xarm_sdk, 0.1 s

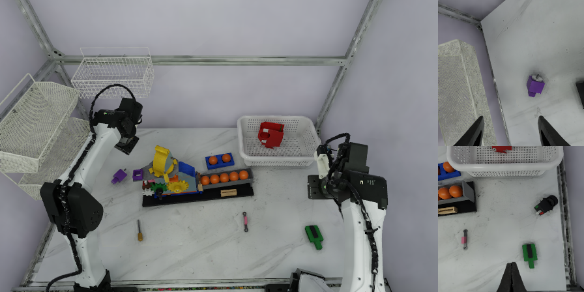R 248 -346 268, 51 0 -86, 0 -100 0, 0. L 455 310 230, 39 47 -79, -21 -79 -58, 57. Camera -120 -41 891, 65 -2 -76, -2 -100 1
right.set_servo_cartesian([247.5, -346.5, 268.0, -179.8, -30.9, -0.3])
right.set_gripper_position(0)
left.set_servo_cartesian([455.3, 310.5, 230.1, -143.9, -11.7, -23.7])
left.set_gripper_position(520)

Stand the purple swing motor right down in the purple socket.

right.set_servo_cartesian([247.5, -346.4, 268.0, -179.8, -30.9, -0.2])
left.set_servo_cartesian([454.0, 323.6, 184.4, -141.5, -1.7, -22.5])
left.set_gripper_position(508)
